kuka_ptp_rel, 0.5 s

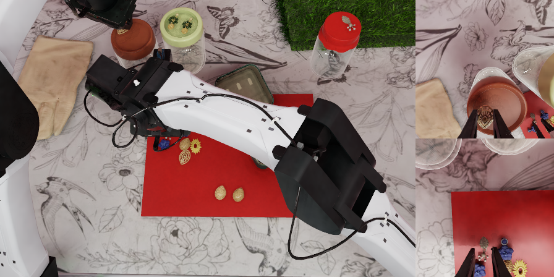R joints 58 144 127 -61 18 58, 321 124 41, 35 2 -94, 0 -100 -2, 21. L joints -12 127 120 -70 4 14, 476 202 139, 22 -11 -97, -43 -90 0, 19. Camera -1 4 720, 39 6 -92, 2 -100 -6

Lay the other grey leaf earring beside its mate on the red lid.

R: PTP_REL {A1 -0.05, A2 1.86, A3 0.74, A4 0.25, A5 -0.49, A6 -0.50}
R: GRIP(20.8)
L: PTP_REL {A1 0.04, A2 0.43, A3 0.05, A4 -0.34, A5 0.00, A6 0.06}
L: GRIP(16.3)
